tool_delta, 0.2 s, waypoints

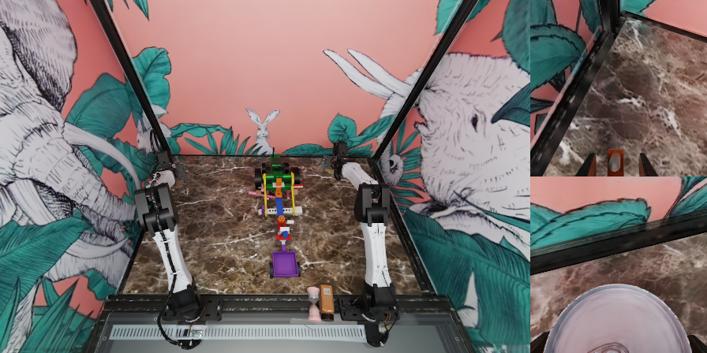R 381 835 777, 19 70 68, 96 1 -28, 90. L -440 827 690, -28 72 63, 92 1 40, 29. Camera 880, 1 77 63, 100 -2 0

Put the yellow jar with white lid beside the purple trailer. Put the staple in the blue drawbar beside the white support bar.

R500500500500500500501 L506499500499502500501
